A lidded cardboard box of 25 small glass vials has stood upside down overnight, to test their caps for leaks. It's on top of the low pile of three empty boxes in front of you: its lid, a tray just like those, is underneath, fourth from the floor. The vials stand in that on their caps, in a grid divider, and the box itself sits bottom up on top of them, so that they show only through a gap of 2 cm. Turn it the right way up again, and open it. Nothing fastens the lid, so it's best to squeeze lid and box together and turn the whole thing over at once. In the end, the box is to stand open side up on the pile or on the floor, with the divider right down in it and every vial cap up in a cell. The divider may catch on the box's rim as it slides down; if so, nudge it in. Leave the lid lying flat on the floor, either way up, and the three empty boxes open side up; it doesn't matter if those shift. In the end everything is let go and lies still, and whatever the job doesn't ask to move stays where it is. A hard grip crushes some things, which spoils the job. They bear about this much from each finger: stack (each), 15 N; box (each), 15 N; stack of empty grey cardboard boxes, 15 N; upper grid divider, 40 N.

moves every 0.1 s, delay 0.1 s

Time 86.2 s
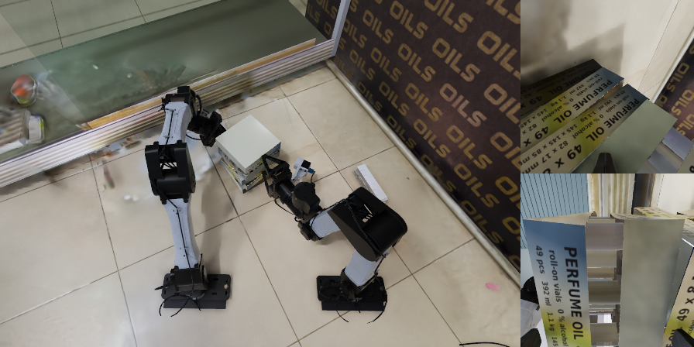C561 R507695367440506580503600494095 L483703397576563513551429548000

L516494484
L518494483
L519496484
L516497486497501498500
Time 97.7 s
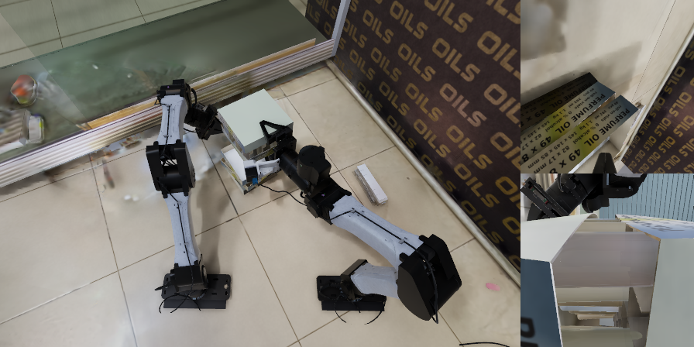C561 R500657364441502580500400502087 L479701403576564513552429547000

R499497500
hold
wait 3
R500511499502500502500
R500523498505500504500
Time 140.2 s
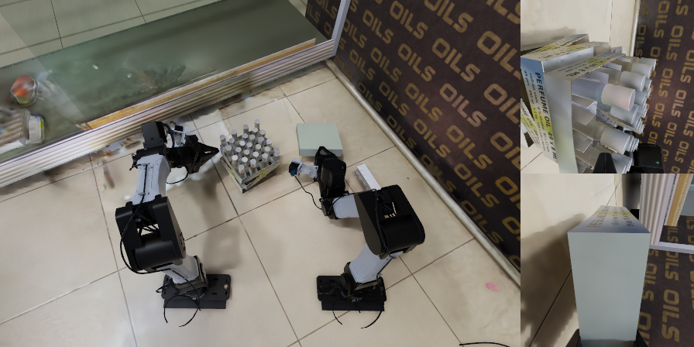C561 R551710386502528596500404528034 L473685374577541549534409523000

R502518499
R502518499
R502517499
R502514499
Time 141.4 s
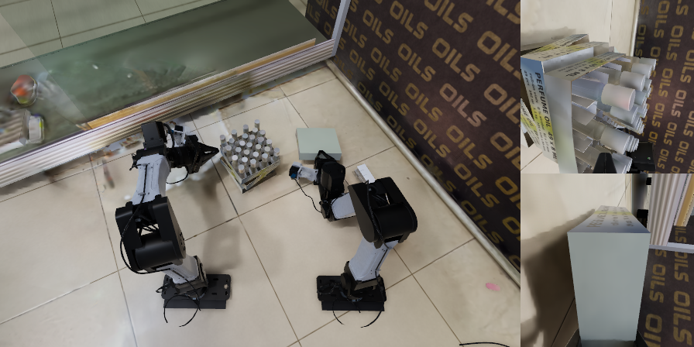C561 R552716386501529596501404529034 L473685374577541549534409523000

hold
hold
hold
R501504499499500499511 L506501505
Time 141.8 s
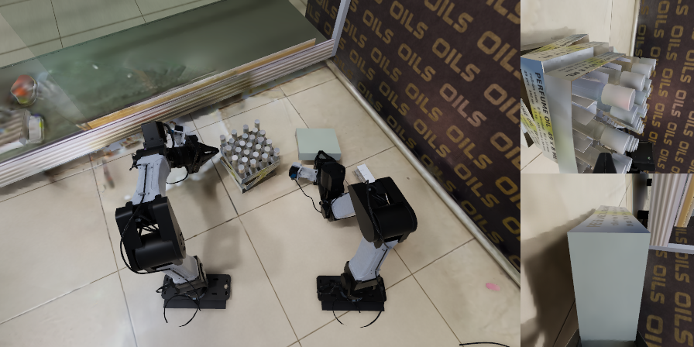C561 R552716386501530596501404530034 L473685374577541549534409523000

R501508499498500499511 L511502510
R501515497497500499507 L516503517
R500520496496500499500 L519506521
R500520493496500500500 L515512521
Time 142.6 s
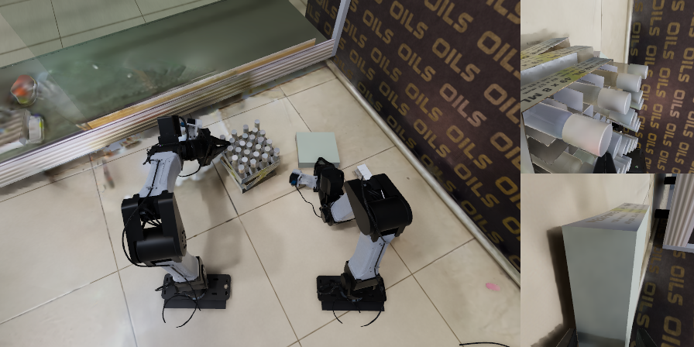C561 R553725381501537593500407537044 L481685380579539548533408520000

R498473475498500501500 L497529504497497501500
R497475485 L498524503497498501500
R499483488496501499500 L498522502497498501500
R501495489491501497500 L498520503497498501500
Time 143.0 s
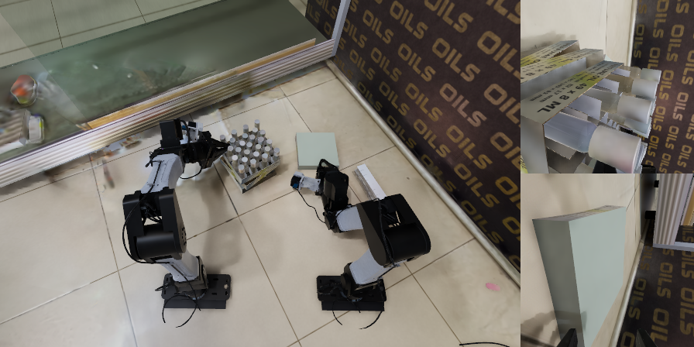C561 R552715375499535594503406535044 L481689381578539549533408520000

R501493489491501497500 L498521502497498501500
R501486493494501498500 L498521501496498501500
R500486496495501498500 L498521501496498501500
R499493497496501498500 L498519501496498501500
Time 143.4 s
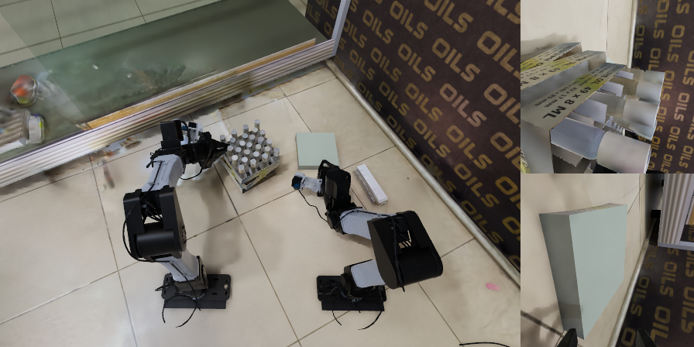C561 R552712372500540592502408540044 L481690381578538549533408520000

R499494497496501498500 L498519501496498501500
R499493497497501498500 L498519500496498501500
R499487499 L498520500496498501500
R499483500 L498521500496498501500
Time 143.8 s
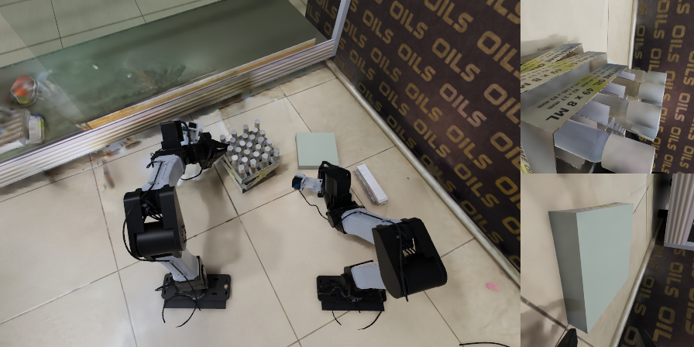C561 R553712371500544590501410544044 L481691381578538549533408519000

R499483500499501499500 L498521500496498501500
R499487500 L498520501496498501500
R498490500 L498518501496498501500
R499494500 L498517501496498501500
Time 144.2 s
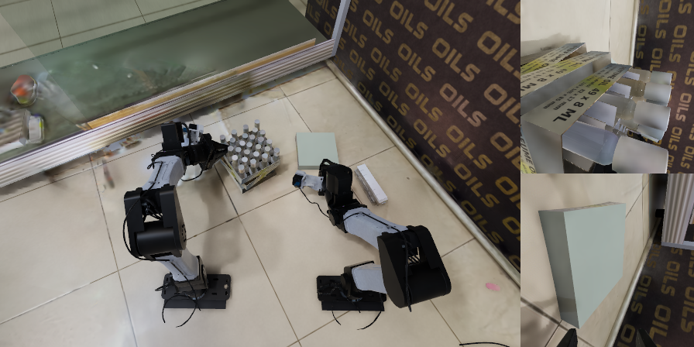C561 R553709371500544590502410544044 L481692381578538549533408519000

R499494500 L498516500496498501500
R499492501 L498516500496498501500
R499492502 L499515500496498501500
R499491502 L499511499497499500500
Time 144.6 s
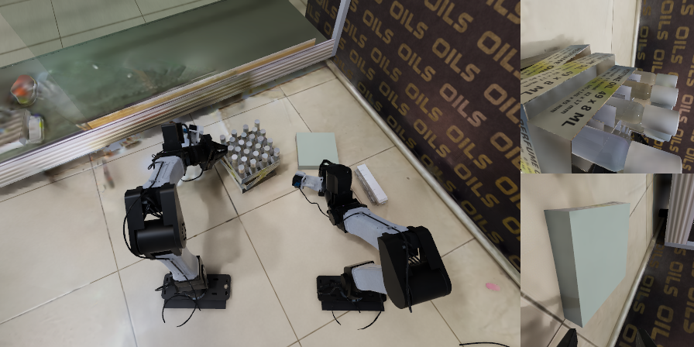C561 R553709370501546589501411546044 L481694382578539549533408520000

R499494502 L500507498
R500497501 L501504498
L500504498
L500504498
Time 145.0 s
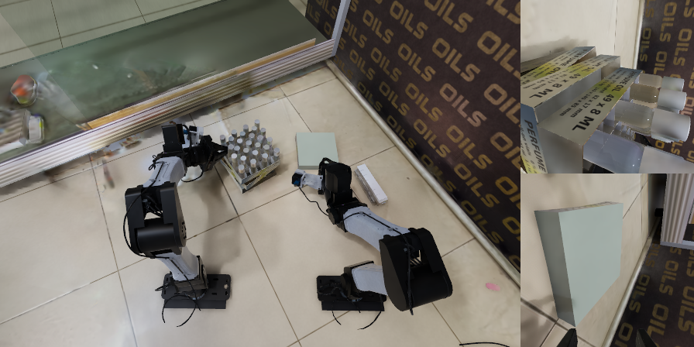C561 R552708371501545589501411545044 L480695382577540550534408521000

L500504498
L500503498
L500503498
L501503498
L500503498
L500503498
L500503498
L497496496498500500530
L493490493498500500530
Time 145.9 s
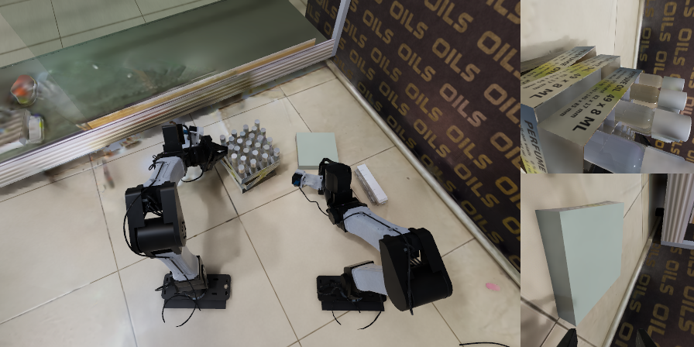C561 R552708371502545589501411545044 L481695382578538549533408520006

L486485489497499501519
L481486484496498503500
L473478481497498503500
L469470479500498503500
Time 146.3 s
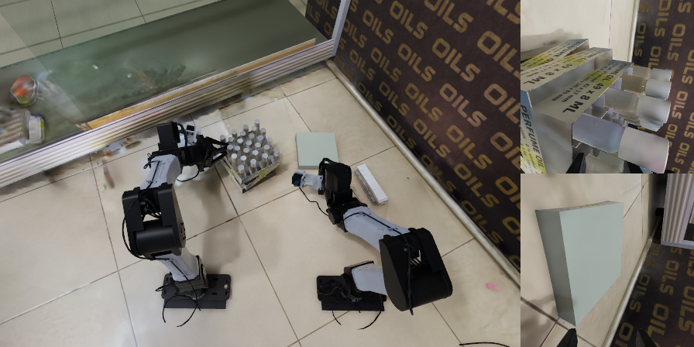C561 R552708371502545589501411545044 L478692379579538547531408523030

L468466480502499503500
L472457483507501503500
L484458490511503503500
L494464494512504502500
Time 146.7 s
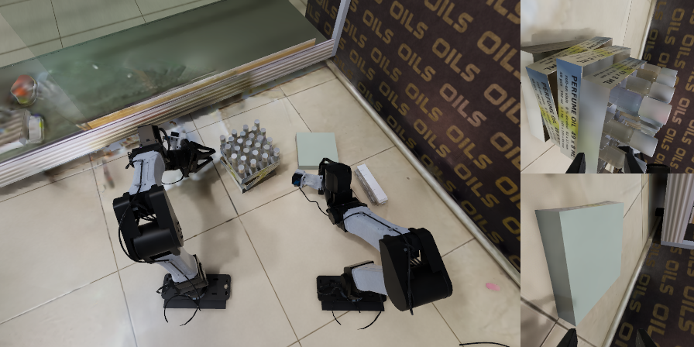C561 R552708371502545589501411545044 L467690374576544547531411533030

L501469497512504501500
L501469501512503501500
L500469504513502501500
L499469506513502502500
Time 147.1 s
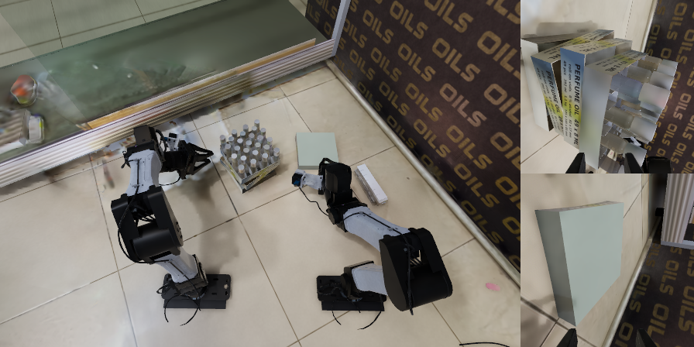C561 R552708371502545589501411545044 L467690371577545545532411533030

L498471506512501502500
L498480505509501501500
L499492502504500500500
hold
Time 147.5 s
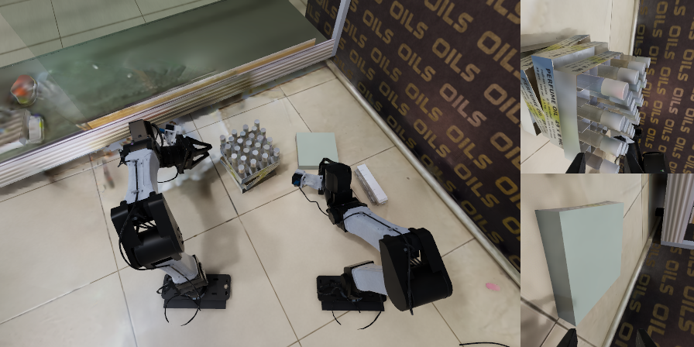C561 R552708371502545589501411545044 L467681372578541548534409523030

L499503502
L499503501
L499503501
L499503500
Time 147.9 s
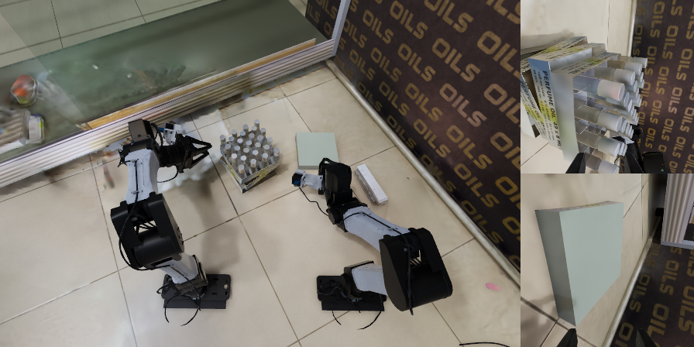C561 R552708371502545589501411545044 L467681372578540549534408522030

L500503500
L500503500
L500503500
L500503500
L500503499
L500503499
L500503500
L500503500
L500503499
L500503499
L500503500
L500502500
hold
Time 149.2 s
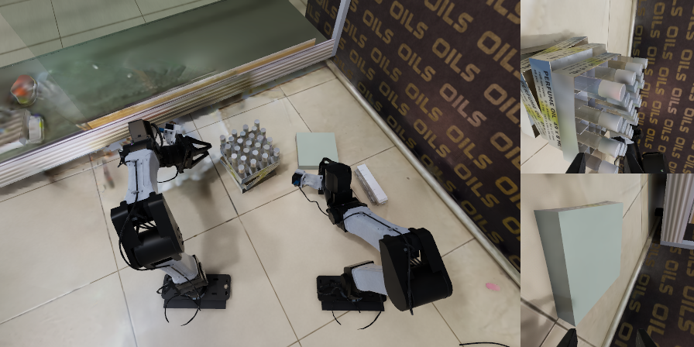C561 R552707371501545589501411545044 L467681372578540549533408522030

hold
hold
hold
hold
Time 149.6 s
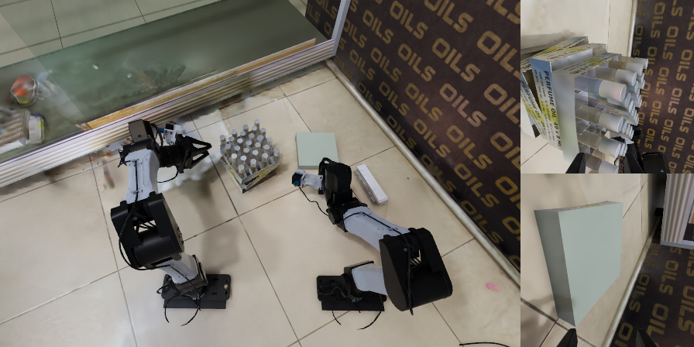C561 R552707371501545589501411545044 L467681372578540549533408522030

done
